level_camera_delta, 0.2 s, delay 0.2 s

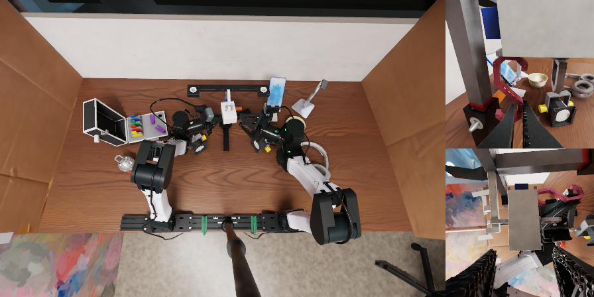R 88 636 335, -90 2 43, 1 100 -3, 54. L 19 717 397, 95 -1 33, 33 2 -95, 5. Camera 902, 2 94 33, 100 -2 0

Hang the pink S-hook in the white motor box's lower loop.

R500500500 L506509477491503497495
